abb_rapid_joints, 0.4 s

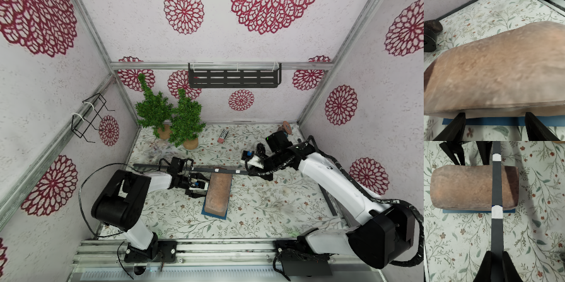R joints 21 84 70 -58 -27 -49, 267 -115 183, 12 53 -84, 97 -23 -1, 14. L joints -16 99 39 -6 56 83, 253 87 56, -2 -86 -51, -93 21 -31, 70. Camera -56 59 795, 63 0 -77, -1 -100 0
T_ROB_R: MoveAbsJ [21.4,83.6,70.4,-58.2,-27.1,-49.1], vmax, fine, tool0;
T_ROB_R: g_MoveTo 13.9;
T_ROB_L: MoveAbsJ [-15.6,99.4,38.9,-5.7,56.0,82.6], vmax, fine, tool0;
T_ROB_L: g_MoveTo 70.2;

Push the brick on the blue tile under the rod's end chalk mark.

T_ROB_R: g_MoveTo 0.0;
T_ROB_L: MoveAbsJ [-22.6,98.3,35.8,2.7,53.9,73.9], vmax, fine, tool0;
T_ROB_L: g_MoveTo 70.0;
